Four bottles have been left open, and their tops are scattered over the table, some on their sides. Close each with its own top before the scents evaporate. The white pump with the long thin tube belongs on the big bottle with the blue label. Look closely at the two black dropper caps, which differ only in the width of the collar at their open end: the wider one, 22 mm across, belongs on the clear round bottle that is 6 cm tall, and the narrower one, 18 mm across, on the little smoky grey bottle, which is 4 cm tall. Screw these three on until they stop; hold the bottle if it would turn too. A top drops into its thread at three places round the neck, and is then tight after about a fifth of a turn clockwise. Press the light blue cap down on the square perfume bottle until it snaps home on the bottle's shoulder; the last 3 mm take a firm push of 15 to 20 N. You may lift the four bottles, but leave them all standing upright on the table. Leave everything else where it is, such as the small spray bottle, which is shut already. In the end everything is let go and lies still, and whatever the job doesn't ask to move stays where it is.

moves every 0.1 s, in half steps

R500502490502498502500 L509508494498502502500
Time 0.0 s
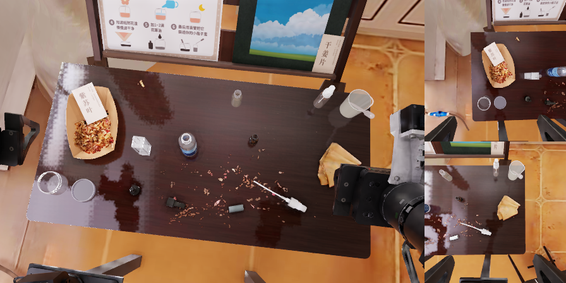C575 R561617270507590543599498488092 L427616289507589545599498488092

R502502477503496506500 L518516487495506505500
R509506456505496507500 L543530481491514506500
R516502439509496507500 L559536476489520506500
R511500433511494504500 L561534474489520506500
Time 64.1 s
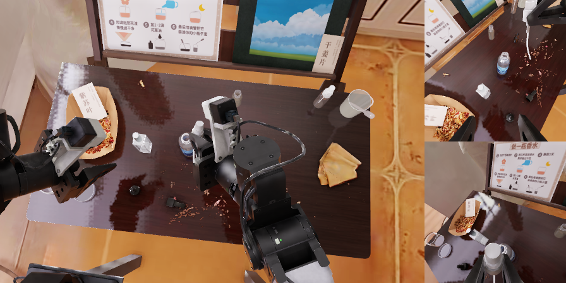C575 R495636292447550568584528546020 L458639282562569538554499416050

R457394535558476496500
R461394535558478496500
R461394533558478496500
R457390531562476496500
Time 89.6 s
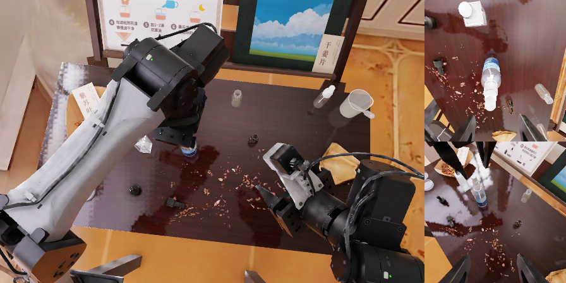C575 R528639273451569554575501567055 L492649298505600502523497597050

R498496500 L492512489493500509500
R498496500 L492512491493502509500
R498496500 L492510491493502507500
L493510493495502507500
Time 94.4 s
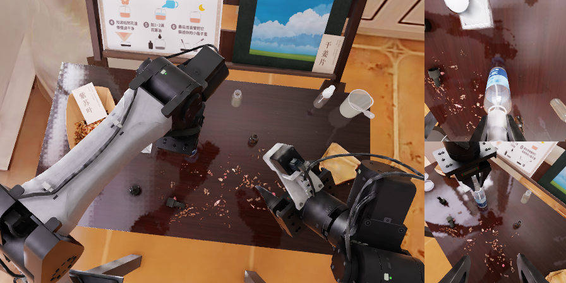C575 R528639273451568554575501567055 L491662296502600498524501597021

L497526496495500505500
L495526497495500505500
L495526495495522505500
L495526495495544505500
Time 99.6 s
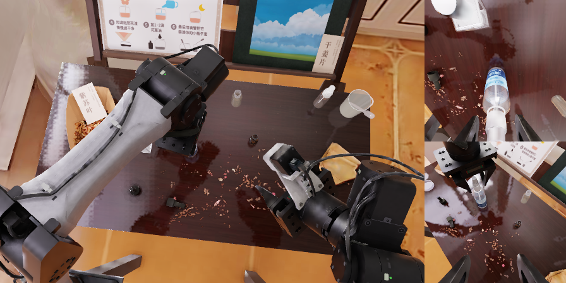C575 R528639273451568554575501567055 L491662296502600499528501596042

L500502500500488500500
L500502500500494500500
hold
hold
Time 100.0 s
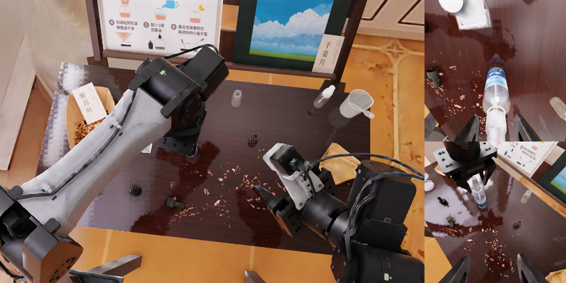C575 R528639273451568554575501567055 L491662296502600499526501597042

L500502500500530500500
L500502500502566500500
L500502500502596502500
L500502500502612502500
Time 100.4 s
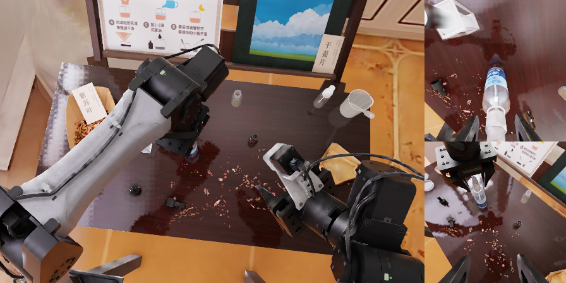C575 R528639273451568554575501567055 L491662296502600499551500586042

L500504500502586502495
L500504500500556502495
L500504500500530500492
L500504500500516500492
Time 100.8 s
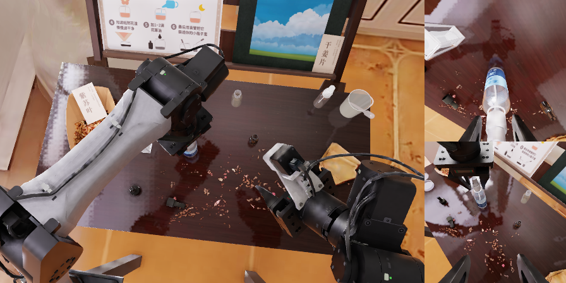C575 R528639273451568554575501567055 L491662296502600498572500570034

L500504500500510500492
L500504500500506500492
L500504500500506500492
L500504500500504500492
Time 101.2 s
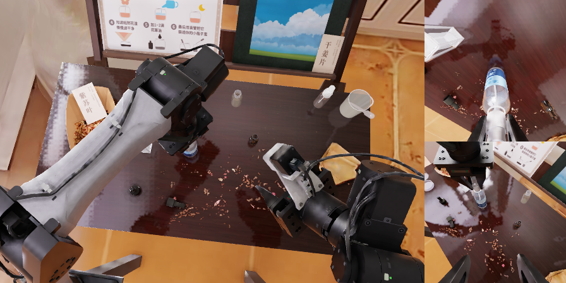C575 R528639273451568554575501567055 L491662296502600498573500568023

L500504500500504500492
L500504500500504500492
L500504500500504500495
L500504500500504500495
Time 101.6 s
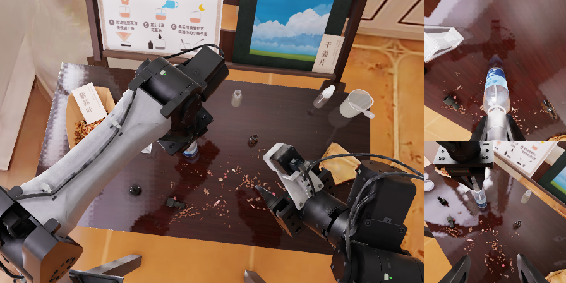C575 R528639273451568554575501567055 L491662296502600498573500568021

L498514498498504502506
L497522496496504503500
L497528496495504505500
L495530497495502505500
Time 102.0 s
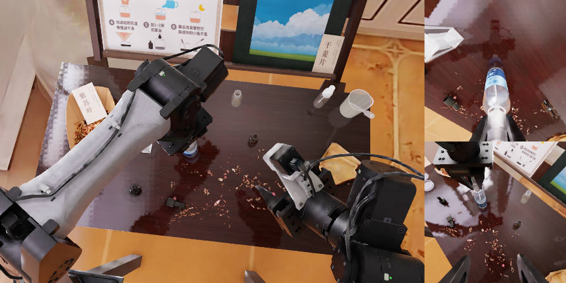C575 R528639273451568554575501567055 L491662296502600499574499568021

L495530497493502505500
L497528496493502505500
L497528496493486505500
L497528496493468505500
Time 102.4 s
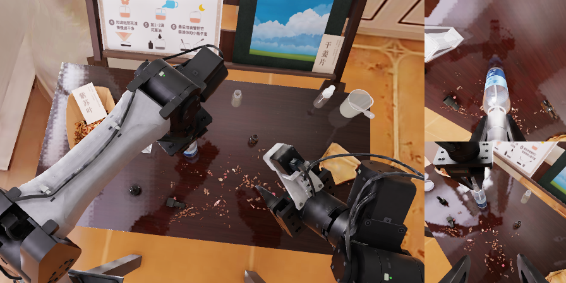C575 R528639273451568554575501567055 L491662296502600499572499569021

L495528497493452505500
L497528496493444505500
L497528496493440505500
L498526498493438505500
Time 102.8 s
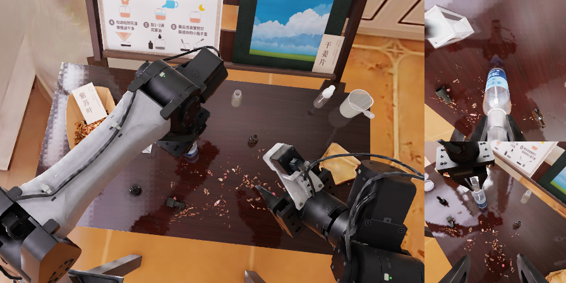C575 R528639273451568554575501567055 L491663296502600499553500585021

L498524498495436505500
L498524498495434505500
L498524498493452505500
L497524496493468505500
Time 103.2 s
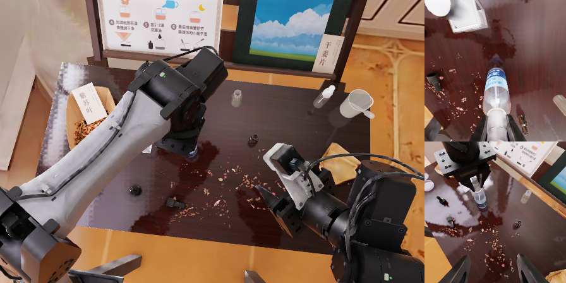C575 R528639273451568554575501567055 L491663296503600499530500595021

L497524496495502505500
L497524496495528505500
L497524496495548505500
L497524496495562505500
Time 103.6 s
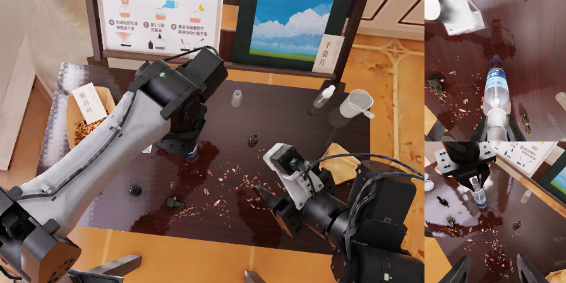C575 R528639273451568554575501567055 L491663296503600499540500592021

L497522496495568505500
L498522498495570505500
L498522498495572505500
L498522498495572505500
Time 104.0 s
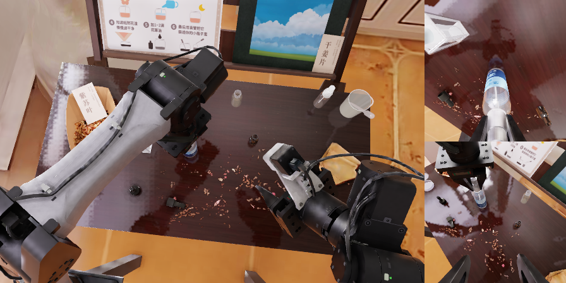C575 R528639273451568554575501567055 L491663296502600499567499574021

L498522498495574505500
L498522498495574505500
L498522498495574505500
L498522498495574505500
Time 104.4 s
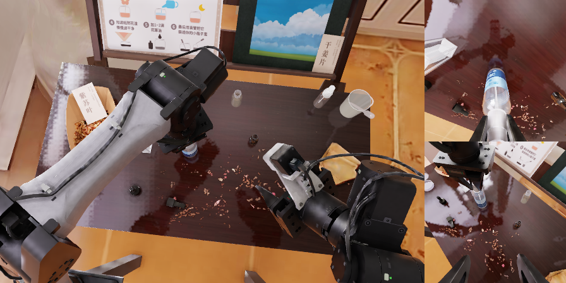C575 R528639273451568554575501567055 L491663295502600499588499547021

L498522498495574505500
L498522498495572505500
L500510502498552502500
L503498504502534500500
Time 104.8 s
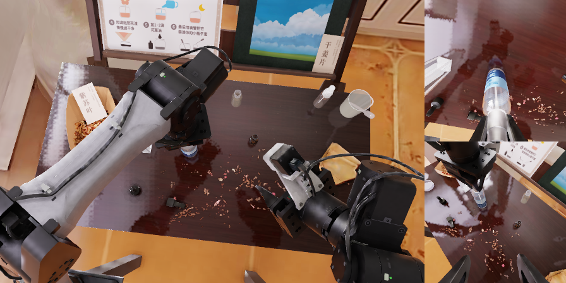C575 R528639273451568554575501567055 L491663295502600499598499519021

L503498504500518500522
L503500504500510500522
L503500504500506500513
L503500504
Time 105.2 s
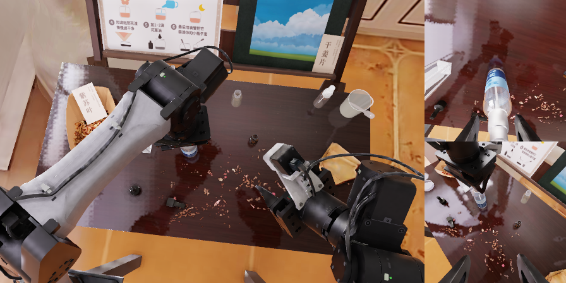C575 R528639273451568554575501567055 L491663295501600499599499515042

L503500504
L503500504
L503500504500456500500
L503498504498410500500
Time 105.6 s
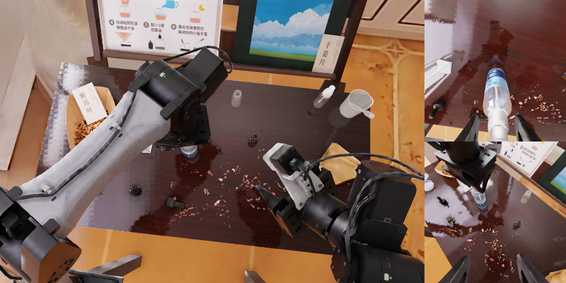C575 R528639273451568554575501567055 L491663295502600499598499522042

L503500504498370498500
L501500504496350499500
L500502502496340499500
L500502502496334499500
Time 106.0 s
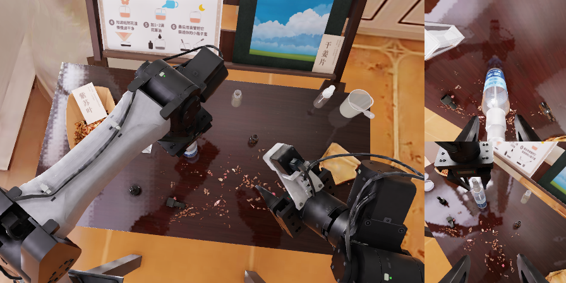C575 R528639273451568554575501567055 L491662296503600499563499578042

L500502500496376499500
L500502500498422500500
L500502500498458500500
L500502500498476500500
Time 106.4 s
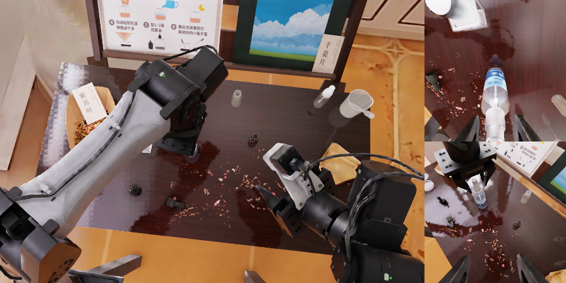C575 R528639273451568554575501567055 L491662296503600499529500596042

L500502500498486500500
L500502500500490500500
L500502500500492500500
L500502500498492500500
